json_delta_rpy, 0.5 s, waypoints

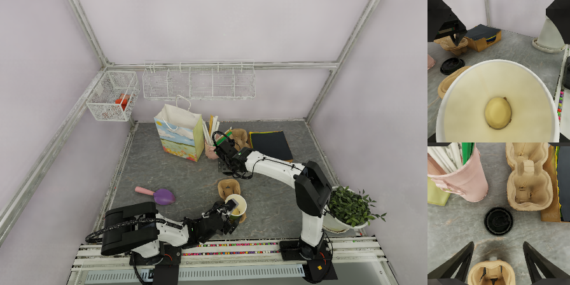R 360 -21 100, 52 0 -86, 2 -100 1, 82. L 146 -15 77, 59 -71 -40, -77 -64 -1, 77. Camera -119 76 875, 63 -2 -78, -3 -100 0

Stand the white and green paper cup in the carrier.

{"right": {"position": {"x": 20.6, "y": 2.8, "z": -33.0}, "rotation": {"roll": 0.3, "pitch": -0.3, "yaw": -8.5}}, "left": {"position": {"x": -9.4, "y": 12.2, "z": 8.7}, "rotation": {"roll": 0.0, "pitch": 0.0, "yaw": -0.2}, "grip": 0.99}}
